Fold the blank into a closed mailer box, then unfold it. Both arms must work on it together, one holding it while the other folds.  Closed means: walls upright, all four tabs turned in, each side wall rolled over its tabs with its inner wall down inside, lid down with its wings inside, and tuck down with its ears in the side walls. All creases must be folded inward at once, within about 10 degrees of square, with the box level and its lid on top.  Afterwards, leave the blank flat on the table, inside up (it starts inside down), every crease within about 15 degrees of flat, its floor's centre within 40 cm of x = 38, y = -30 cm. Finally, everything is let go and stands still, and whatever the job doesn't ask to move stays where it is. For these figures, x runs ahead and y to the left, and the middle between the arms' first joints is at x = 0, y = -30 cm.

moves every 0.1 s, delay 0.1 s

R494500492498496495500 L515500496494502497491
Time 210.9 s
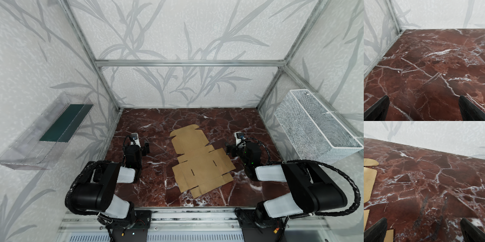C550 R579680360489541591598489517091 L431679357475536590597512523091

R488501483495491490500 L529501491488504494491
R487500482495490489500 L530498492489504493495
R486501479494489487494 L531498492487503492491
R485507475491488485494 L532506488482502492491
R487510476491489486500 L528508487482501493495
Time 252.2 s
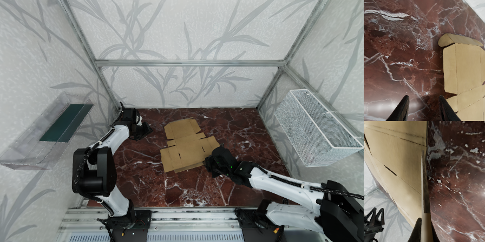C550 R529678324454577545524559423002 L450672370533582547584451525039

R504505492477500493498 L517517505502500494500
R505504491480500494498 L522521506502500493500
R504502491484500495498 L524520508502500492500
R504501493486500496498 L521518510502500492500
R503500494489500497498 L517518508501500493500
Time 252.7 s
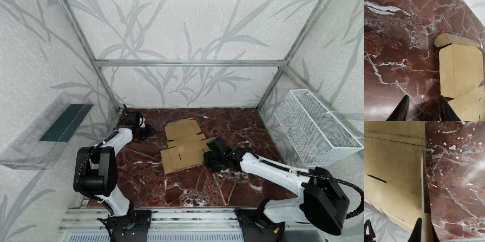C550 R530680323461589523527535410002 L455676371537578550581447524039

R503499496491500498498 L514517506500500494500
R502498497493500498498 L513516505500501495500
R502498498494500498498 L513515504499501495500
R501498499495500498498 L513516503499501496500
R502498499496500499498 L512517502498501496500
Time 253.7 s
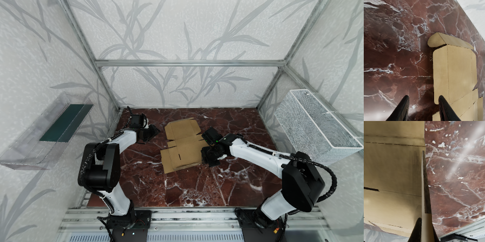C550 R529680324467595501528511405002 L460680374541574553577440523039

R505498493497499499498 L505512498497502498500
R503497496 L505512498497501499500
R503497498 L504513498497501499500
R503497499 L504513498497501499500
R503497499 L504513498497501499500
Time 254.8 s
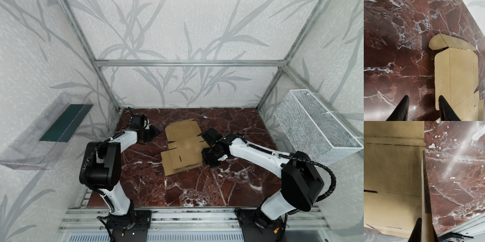C550 R530681322468595497528507404002 L461682374542574552576440524039

R502497499 L502503499
R502497499 L502503499
R502497499 L502503499
R502497499 L502503499
R502497500 L502503499
R501497501 L502503499
R500497501 L501502500
R500496501
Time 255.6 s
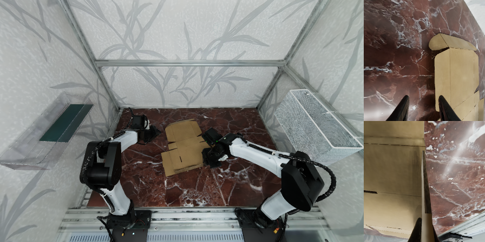C550 R530681322469595496529506404002 L462683374543575551576440524039

R500496501
R500496501
R500496501
R500496501 L508506508501500495500
R500496502 L517513515501500490500
R500496502 L524518521501500485500
R499496502 L528516524501500483500
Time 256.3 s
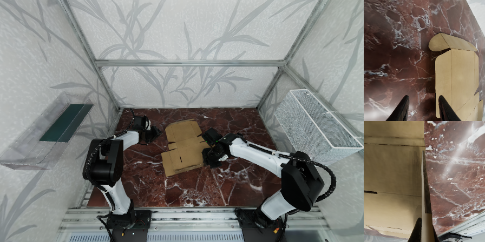C550 R530681322469595496529505404002 L464687375547573550573436525039

R499497501 L529505524504500487500
R499497501 L529494524506500491500
R499497501 L529486523507500495500
R498496501 L527488519506500497500
R496496501502498502498 L522490517505500498500
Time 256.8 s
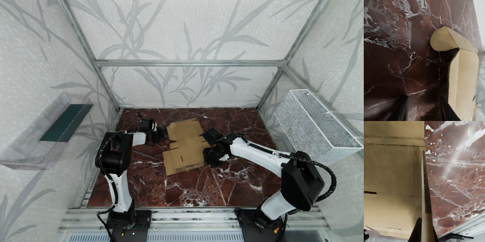C550 R532681322470595496527505404002 L475694380556568549565428526039

R496496500502498502498 L511486514504499499490
R496496501502498502498 L501481513503497500490
R496496501 L497480512503497501484
R496496501 L497480510503498501489
R496496501 L497481508502498502484
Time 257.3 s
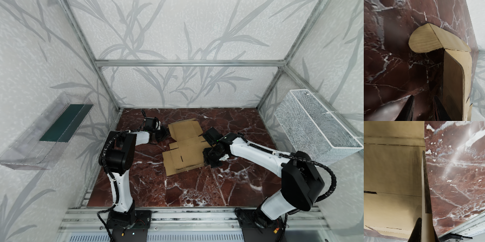C550 R532681322470595496528505404002 L480692382557566549563426524023

R496496501 L497480508502498501490
R496497501 L498478508503498501485
R497497501 L498477508503498501490
R498497501 L498478507504498501500
R499498501 L498478508504498501500
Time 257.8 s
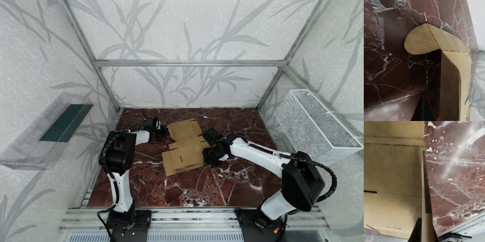C550 R531680322469595496529506404002 L479692382557566548563427526000

R499499501 L498478508504499501500
L498478508505499501500
L498478508505499501500
L498478508505499501500
L498478508505499501500
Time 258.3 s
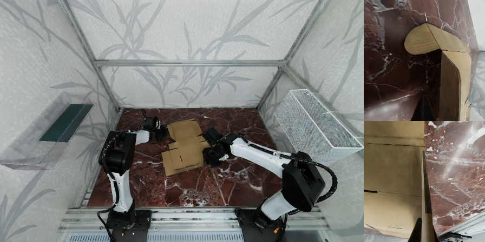C550 R531680322469595497529506404002 L479692382557567548563427526000

L498478508505499501500
L498478508505499501500
L498478508505499501500
L498480507505499501500
L498487505503499501500
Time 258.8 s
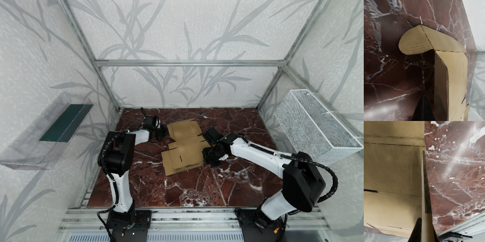C550 R531680322468595497529507404002 L479690383557566549563427525000

L499496502
L499502500
L499502500
L499502500
hold
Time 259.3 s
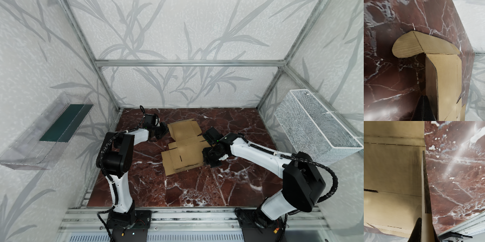C550 R530680322468595498529507404002 L479686384556565551563426524000

L493494500499500502500
L487487500498500503500
L482479500498500504500
L478475500498501504500
L482483498497501507519
L491492496495502510519
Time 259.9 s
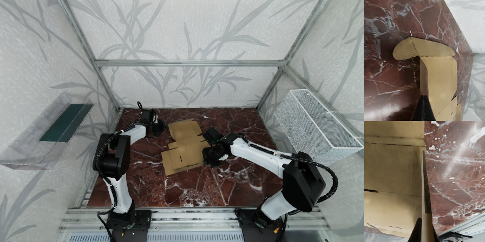C550 R530680322468595498529507404002 L476680385555567551565428524000

L498500494494502512533
L499503494493501514520
L505513495494501511510
L507522496495501508500
L507529496495500505500
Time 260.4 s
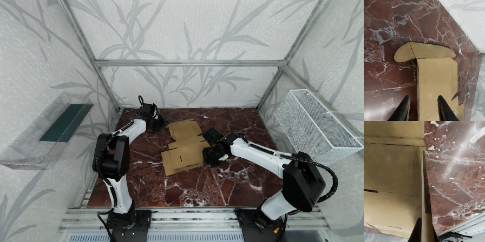C550 R531680322468595497529507404002 L475673386547573549573437525037

L506532498495500503500
L505533499495500502500
L505532500496499502500
L505529500496499501500
L505528499497499501500
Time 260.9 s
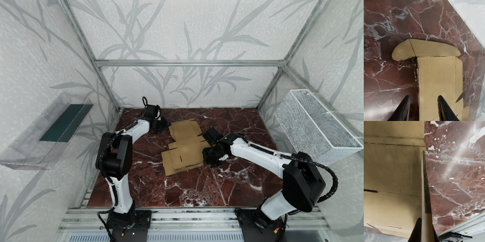C550 R531680322468595497529507404002 L478677386545575548575439525037

L505530499496499501500
L503530498496499501500
L502529497496499500488
L500527496496499500488
L499526496496499499480
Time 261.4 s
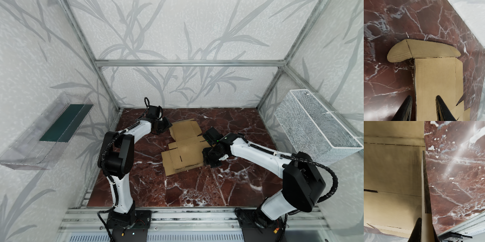C550 R531680322468595497529507404002 L480679386545575549575439524029

L499525496496499499486
L499524496496499498480
L499524496496500498487
L500523496496500498500
L501522496496500498500
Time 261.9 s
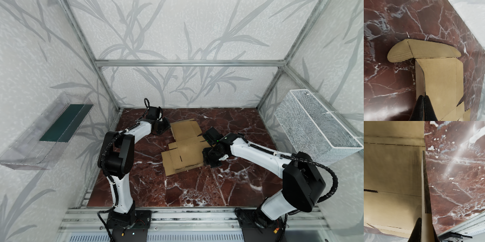C550 R531680322468595497529507404002 L480679386546574549575438524002

L501522495496500499500
L501522495495500499498
L501522495495500499498
L500522496495500499498
L500522496496500499498
L500522496495500499498
L500522495495500499498
L500522495495500499498
L501522495496500499498
L500522495496501499498
L500522496496500499498
L500521496495500499498
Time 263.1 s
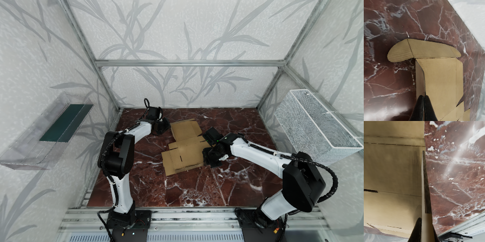C550 R531680322469595497529507404002 L480680386546574550574437524002

L501522495495501499498
L501522495495501501522
L501521496494501503522
L501521496494501503515
L499521497495500503500
L499520497496500502500
L499520497496500502500
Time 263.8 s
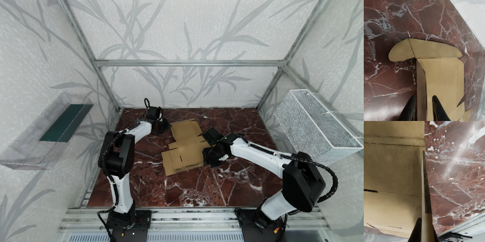C550 R531680322469595497529507404002 L480680386545575549575438525023

L499520496496501502500
L500520496496501502500
L500520496496501502500
L499520496496501502500
L500520496496501502500
L500520496496501502500
L500520496496500502500
L500520496496501502500
L500520496496501502500
L499520496496500502500
L499520497496500502500
L499520497496501502500
L499520496496501501500
L500520496496501501500
L500520496495501501500
L500520496495501501500
L500520496496501501500
L500519497496501501500
L500520497496501501500
L500519497496501501500
L500520497496501501500
L500523496496501501500
L500525496496501501500
L500527495496501501500
L500530495496501501500
L500532494496501501500
L499533493495501502500
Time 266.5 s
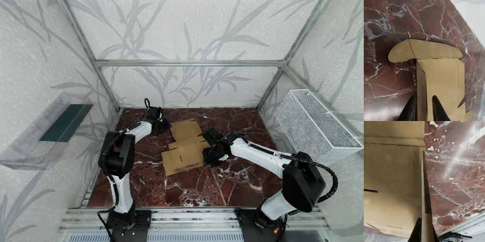C550 R531680322469595497529507404002 L480681386545575549575439525023

L499531493495501502500
L499527494496501501500
L500526494496501501500
L499526494496501501500
L499525494496501501500
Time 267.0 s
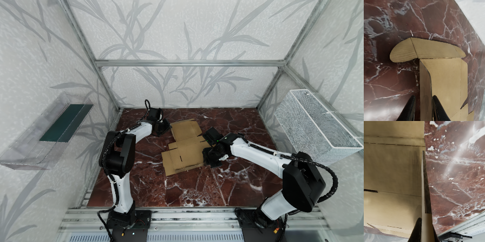C550 R531680322469595497529507404002 L480682386545575549575439525023

L500525494496501501500
L499525494495501501500
L499525494495501501500
L500525494495501502500
L499525494495501502500
L499525494495501501500
L499525494496501501500
L499525493495501501500
L500525493495501501500
L499525493495501502500
L499525493495501502500
L499525493495501501500
L499525493495501501500
L499525493495501502500
L499525493495501501500
L499525493495501501500
L499525494495501501500
L499525493495501501500
L500525493495501501500
L500525493495501502500
L499525493495501501493
L499525493495501501493
L499525493495501501495
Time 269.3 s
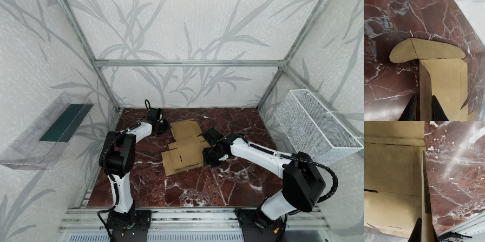C550 R531680322469595497529507404002 L480682386545575549575439525020

L500525493495501501500
L499525493495501502500
L499522494496501501500
L500518494497501501493
L500517495497501501493
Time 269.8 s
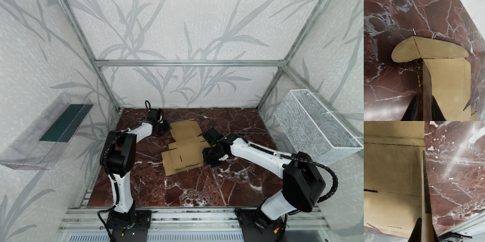C550 R531680322469595497529507404002 L480685386545575548575439526014

L500516495497501501500
L500516495497500501500
L500516495497500501500
L500516495497500501500
L500515495497501501491
L500515496497500501491
